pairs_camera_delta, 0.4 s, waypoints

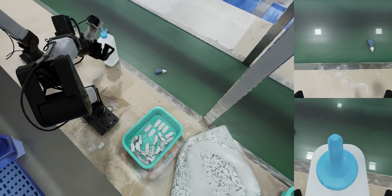R -193 -231 692, 43 -32 84, 85 46 -26, 95. L -413 -552 652, 31 9 95, 75 58 -30, 95. Camera 645, 0 -45 -89

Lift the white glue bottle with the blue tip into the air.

R: position x=-2 y=-8 z=+7 rotation rx=+1.7 ry=-0.7 rz=-0.8
